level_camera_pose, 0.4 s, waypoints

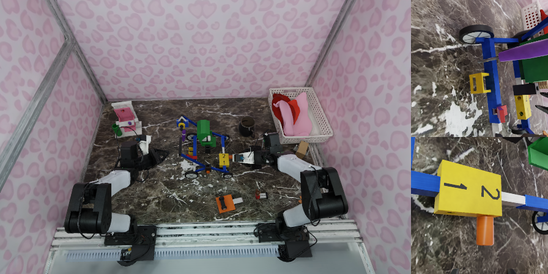R 163 909 493, -63 68 37, -1 -49 87, 36. L -182 883 494, 66 46 59, 60 -80 -5, 28. Camera 986, 0 83 55, 100 0 0
R541727373437568537499451587036 L455721374566546559560420495028

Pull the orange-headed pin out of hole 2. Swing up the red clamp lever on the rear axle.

R539727373435566538499450587036 L462722370586533540534406504027
